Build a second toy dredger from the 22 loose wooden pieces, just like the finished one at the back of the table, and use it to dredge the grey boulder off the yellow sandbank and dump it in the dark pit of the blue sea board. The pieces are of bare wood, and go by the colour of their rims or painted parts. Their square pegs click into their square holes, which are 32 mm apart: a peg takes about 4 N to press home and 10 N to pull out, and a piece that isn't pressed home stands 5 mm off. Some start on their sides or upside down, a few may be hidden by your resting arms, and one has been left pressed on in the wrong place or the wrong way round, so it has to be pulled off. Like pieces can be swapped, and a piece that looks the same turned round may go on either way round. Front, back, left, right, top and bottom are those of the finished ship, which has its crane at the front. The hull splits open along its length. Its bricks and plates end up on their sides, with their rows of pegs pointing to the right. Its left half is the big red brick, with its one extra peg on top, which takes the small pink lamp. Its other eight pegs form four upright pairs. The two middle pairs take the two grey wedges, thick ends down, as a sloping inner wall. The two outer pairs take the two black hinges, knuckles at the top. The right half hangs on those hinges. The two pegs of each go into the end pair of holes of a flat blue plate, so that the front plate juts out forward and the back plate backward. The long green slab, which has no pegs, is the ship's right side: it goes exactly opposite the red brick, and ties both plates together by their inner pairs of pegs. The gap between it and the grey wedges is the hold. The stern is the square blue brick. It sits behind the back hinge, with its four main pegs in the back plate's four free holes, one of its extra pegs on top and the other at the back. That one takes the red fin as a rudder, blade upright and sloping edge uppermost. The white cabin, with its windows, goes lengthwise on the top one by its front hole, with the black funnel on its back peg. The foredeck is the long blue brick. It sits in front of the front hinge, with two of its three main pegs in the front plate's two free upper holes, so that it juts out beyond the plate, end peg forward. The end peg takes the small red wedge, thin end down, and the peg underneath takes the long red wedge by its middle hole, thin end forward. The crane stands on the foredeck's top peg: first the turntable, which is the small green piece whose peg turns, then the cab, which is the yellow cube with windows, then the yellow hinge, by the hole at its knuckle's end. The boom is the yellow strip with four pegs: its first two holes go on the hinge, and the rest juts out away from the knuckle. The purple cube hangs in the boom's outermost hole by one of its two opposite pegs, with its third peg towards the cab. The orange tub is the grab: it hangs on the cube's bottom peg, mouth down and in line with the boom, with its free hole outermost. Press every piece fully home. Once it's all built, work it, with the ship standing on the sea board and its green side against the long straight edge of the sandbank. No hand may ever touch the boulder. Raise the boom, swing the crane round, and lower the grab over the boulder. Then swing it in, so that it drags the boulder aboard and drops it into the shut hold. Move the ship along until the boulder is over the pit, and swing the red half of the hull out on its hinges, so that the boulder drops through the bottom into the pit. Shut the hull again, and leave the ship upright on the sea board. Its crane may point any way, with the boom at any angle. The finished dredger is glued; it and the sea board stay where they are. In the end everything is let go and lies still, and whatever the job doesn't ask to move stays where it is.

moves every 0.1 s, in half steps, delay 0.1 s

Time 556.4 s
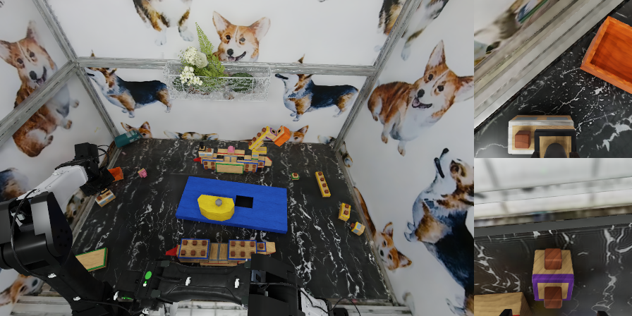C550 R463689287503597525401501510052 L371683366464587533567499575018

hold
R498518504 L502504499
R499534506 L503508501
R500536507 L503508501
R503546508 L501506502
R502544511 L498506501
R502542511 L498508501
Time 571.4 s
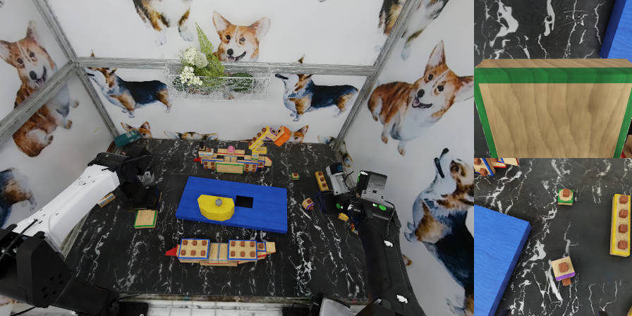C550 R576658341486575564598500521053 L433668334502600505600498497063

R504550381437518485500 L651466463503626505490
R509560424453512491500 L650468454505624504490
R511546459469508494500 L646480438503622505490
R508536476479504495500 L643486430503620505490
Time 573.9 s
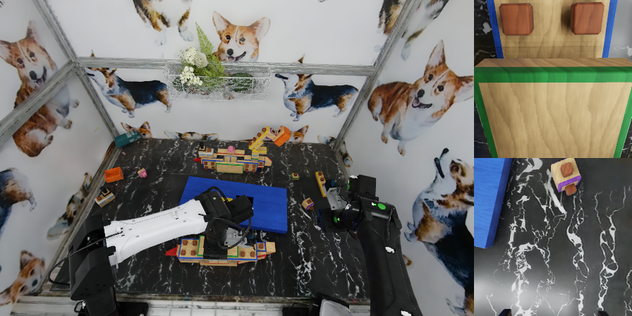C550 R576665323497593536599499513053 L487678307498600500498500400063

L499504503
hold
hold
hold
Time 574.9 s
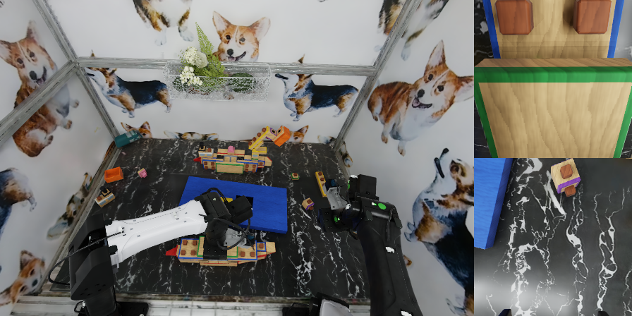C550 R576664324497593537599498513053 L487680307499600500499499400063

hold
L498496501
L498496501
L498496501
L498496501
L498496501
L498496501
L500496500
L500496500
L500496500
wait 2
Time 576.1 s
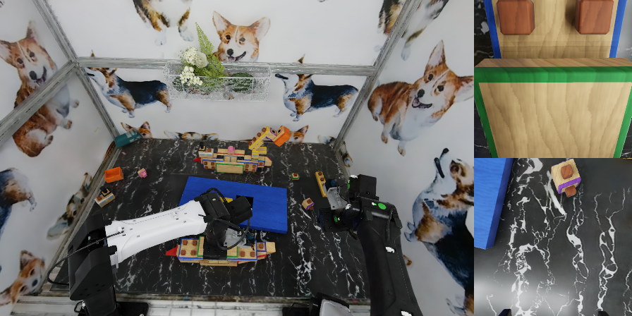C550 R576664324497593537599498513053 L487680307499600500499500400063

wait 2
L497508499498500504490
L497518499497500507490
L499522498497500507490
L500524500496500508490
L496532498496500508490
L492540496497500507490
L484556491495500513490
L477566487491500518490
L464584479485500527490
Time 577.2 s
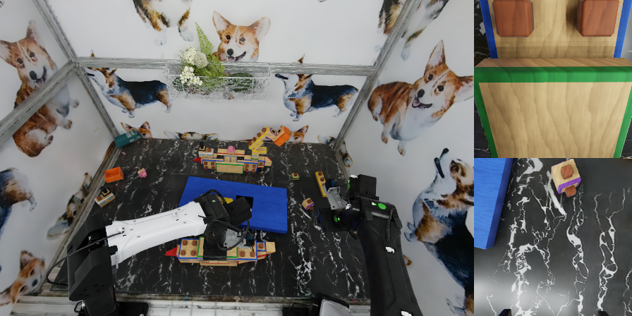C550 R576664324496593537599498513053 L487681307499600500499500400063

L452602472481500537490
L453600474481500537490
L453596474480500535490
L454590475482500534490
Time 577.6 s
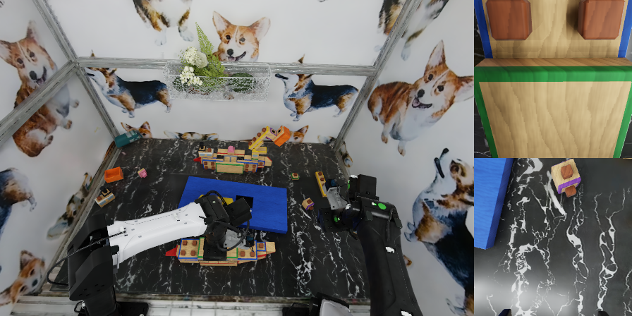C550 R576664324496593537599498513053 L487682307499600500499500400063

L456590474482500534490
L457588476482500534490
L457588476482500534490
L456588474482500534490
L456590474482500534490
L479542487491500516490
L507494503501500497490
L503486501
L503476501
L503468501
L503460501
L508464504
L511472505
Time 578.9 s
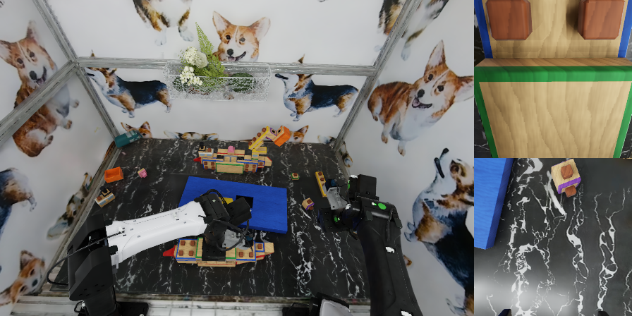C550 R576664324496593537599498513053 L486680306497600499499499400063

L512478507
L512480507504500495490
L512480507504500495490
L513480508503500493490
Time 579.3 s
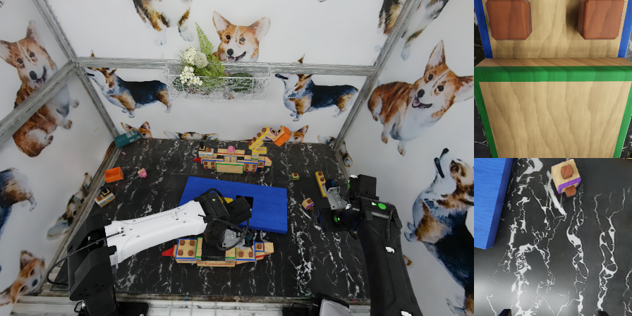C550 R576664324496593537599498513053 L485680306497600499500499400063

L512482507503500493490
L511488505
L504494502
L503496501
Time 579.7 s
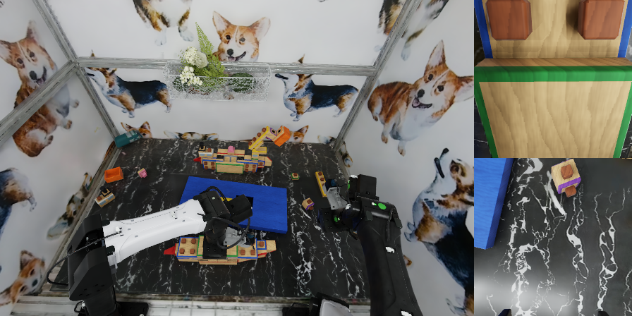C550 R576664324496593537599498513053 L487678307499600500500500400063

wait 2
L494492499509500499490
L491486497518500498490
L482486495528500498490
L475490495533500499490
L475500495542500501490
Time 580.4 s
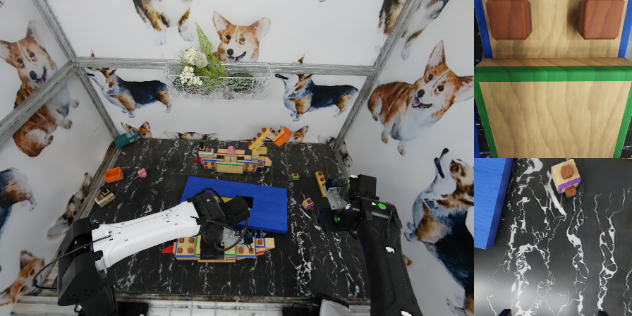C550 R576664324496593537599498513053 L485675307500600507500507400063

L476506500546500500490
L476506507558498500490
L475504512565498497490
L473504518574496496490
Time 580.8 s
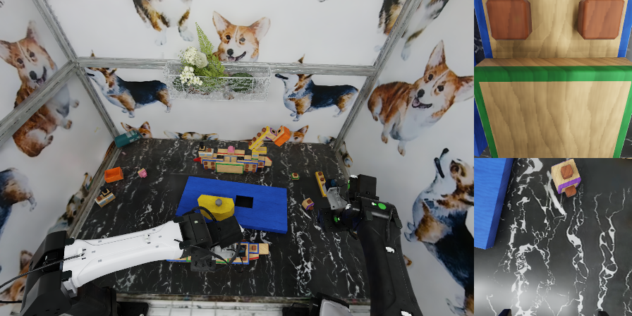C550 R576664324496593537599498513053 L479676303499597525497525403063

L471502522580496494490
L472504526585494491490
L472502531590492490490
L475500534590492487490
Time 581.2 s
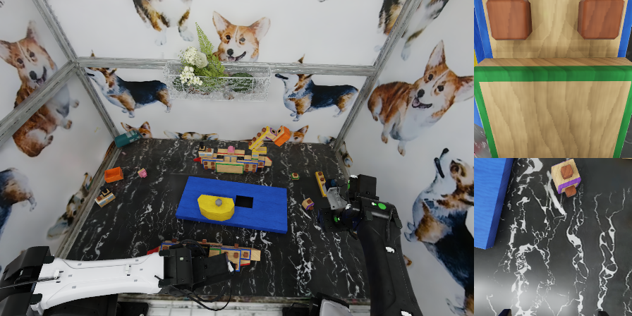C550 R576664324496593537599498513053 L472680299500586551492551414063

L477496535591490485490
L473496535588490487490
L469498533583490490490
L468498531578490493490
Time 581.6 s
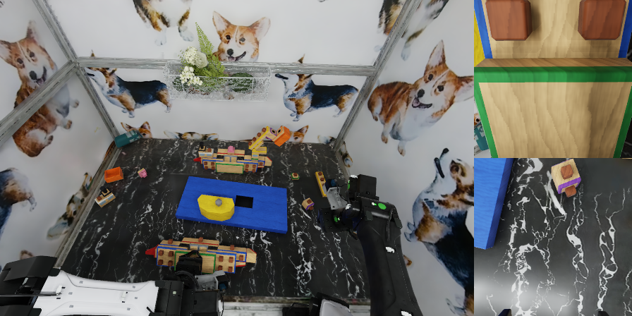C550 R576664324496593537599498513053 L469684299505567574495574433063

L469498528574492496490
L468498524568494497490
L468496521564496498490
L473502518549498498490
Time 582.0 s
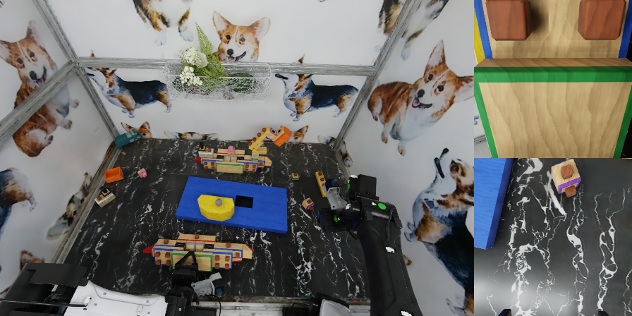C550 R576664324496593537599498513053 L466687300503548588498588452063

L478508517540500499490
L482510517532500500490
L486512515526500499490
L485510513522500500490
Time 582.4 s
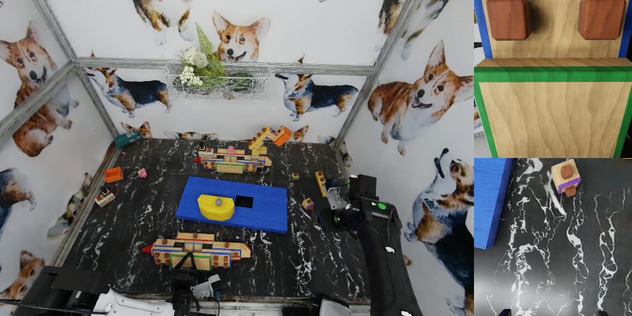C550 R576664324496593537599498513053 L465689301503538592499593462063

L483508511519500499490
L484508508517500500490
L484506508517500500490
L484506508516500502490
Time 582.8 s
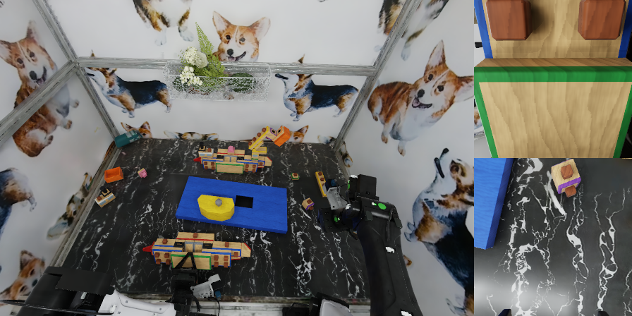C550 R576664324496593537599498513053 L465689301503536593499593464063

L484506508516500502490
L486506507514500503490
L489502505508500502490
L492500503
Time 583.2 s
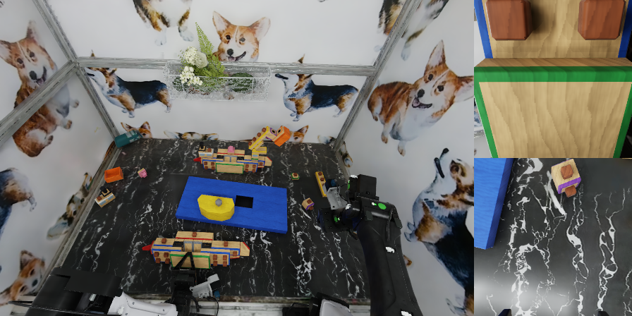C550 R576664324496593537599498513053 L464690302504531595500595469063

L494498502
hold
hold
hold
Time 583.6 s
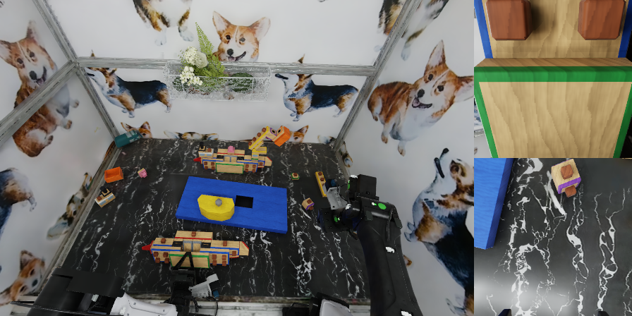C550 R576664324496593537599498513053 L464690302504529595501596471063

L497498499499500503529
L497498499499500503529
L497498499499500503525
hold
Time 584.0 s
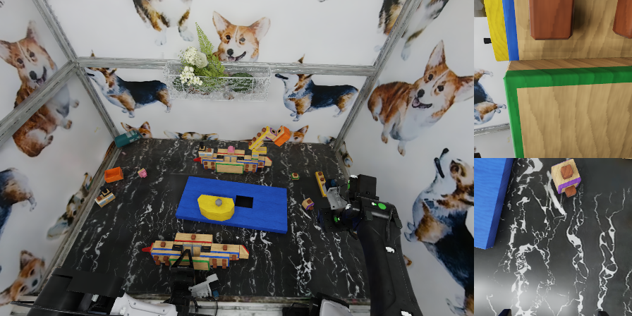C550 R576664324496593537599498513053 L464690302504530595501595470091

hold
hold
hold
hold
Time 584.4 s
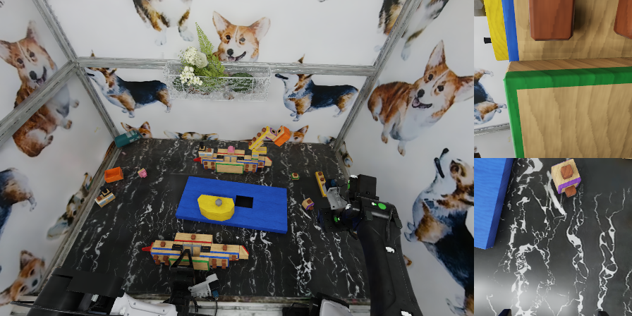C550 R576664324496593537599498513053 L463690302504530595501596470091

L502504506485502503500
L503508512471502503500
L503514508451502502500
L509524499439504503500
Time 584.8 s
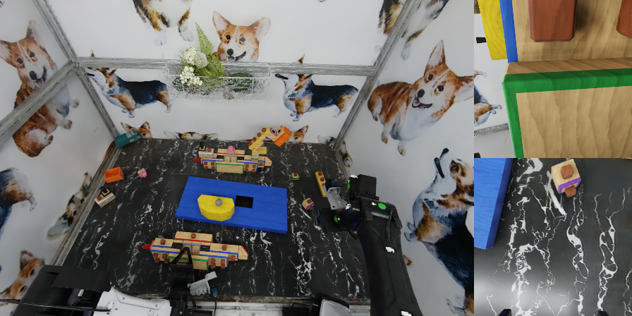C550 R576664324496593537599498513053 L462689303503537593500593463091

L511528471450506505500
L514528445465508505500
L512516432477506506500
L511504430483502500500
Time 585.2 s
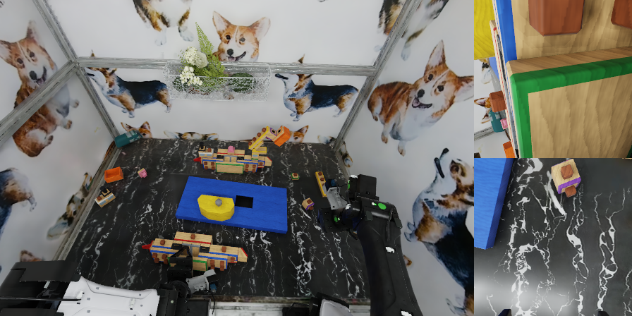C550 R576664324496593537599498513053 L462690301502555584497584445091

L502494443484496498500
L493492454483494500500
L492500470486494500500
L494508480488494501500
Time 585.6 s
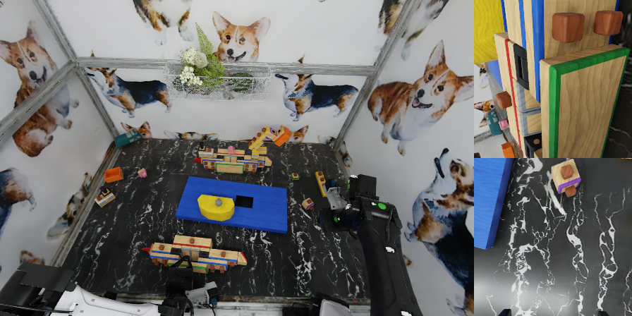C550 R576664324496593537599498513053 L463687293504558582497582443091

L500512486489496498500
L505512487491496497500
L510512486489498495500
L510512486489498495500
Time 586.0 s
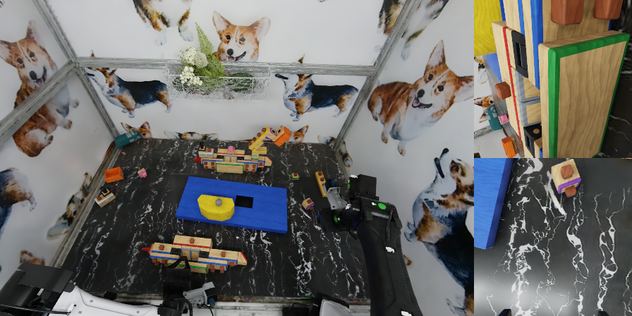C550 R576664324496593537599498513053 L462686293502558581497581442091

L509512489491498497500
L509510492493500497500
L507506496
L503506498
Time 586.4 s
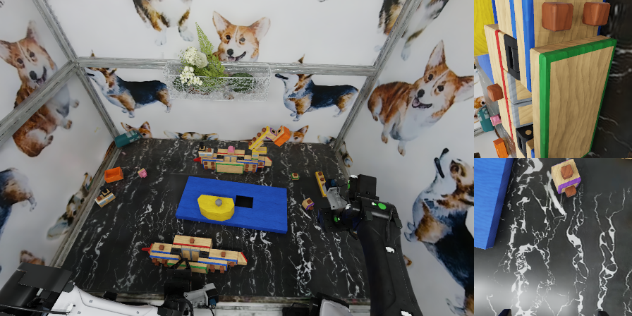C550 R576664324496593537599498513053 L462687291502561579498579439091

L502504499
hold
hold
hold
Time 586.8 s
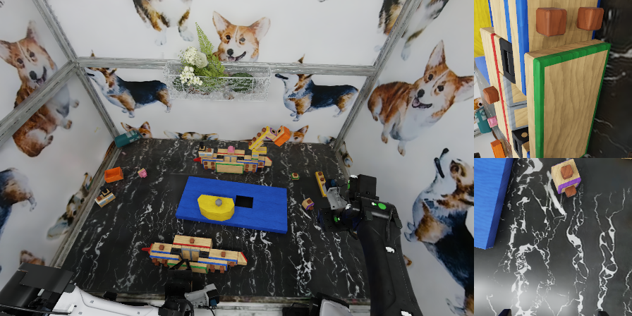C550 R576664324496593537599498513053 L463688291503562578499578438091

hold
R505494533 L498468504501498502500
R509486567497500499500 L496436508498496501500
R512486615494500499500 L477400530488480496500
R514490645 L453380551478464493500
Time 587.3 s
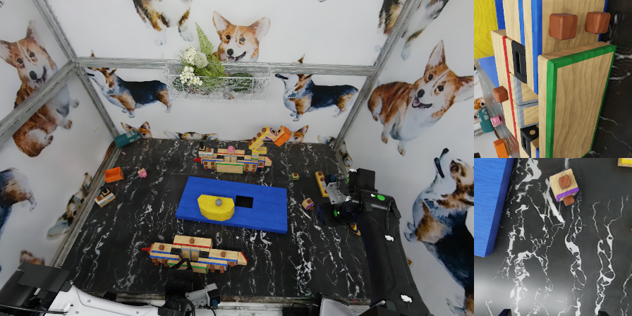C550 R576663330496594535599499514053 L464684291503563578500578437091

R511508656495502496500 L415406574465446495500
R509524656493504497500 L391442578456440499500
R500542650492504496500 L382484568449440496500
R496556645492504496500 L392502554447442490500
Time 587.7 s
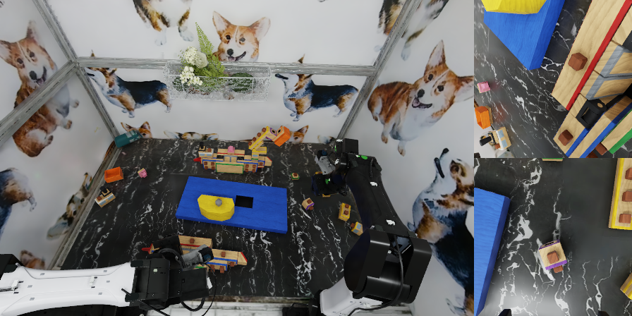C550 R578665356495595532599500516053 L454668304486574565530566431091

R489574633492506496500 L407508541450448476500
R487586627492506496500 L419508538456450467500
R484588605492506496500 L425506536466452457500
R483586589492504496500 L435500539475456452500
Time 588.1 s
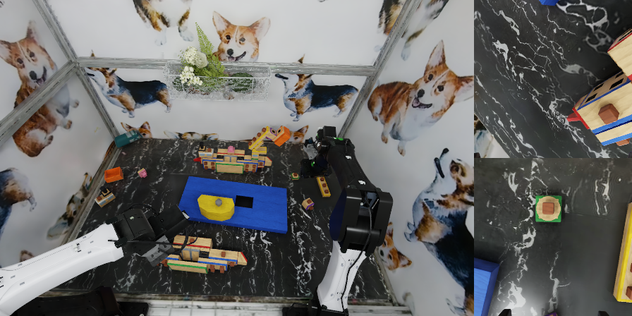C550 R575677380496596528599500516053 L436670313474589538561545435091

R487568559495504496500 L437494543486458447500
R489550541497504495500 L438486547495460443500
R497528517498504497500 L433478548508462444500
R500514510 L430470547516464446500
